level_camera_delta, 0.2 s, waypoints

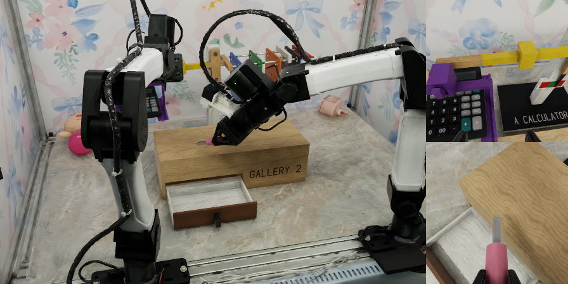R 14 501 915, -59 71 39, 50 -6 86, 18. L -130 385 1068, -7 45 89, 100 -2 9, 44. Camera 701, 0 49 87, 100 0 0

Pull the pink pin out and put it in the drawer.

R476538477491473491482 L511490529505491498501
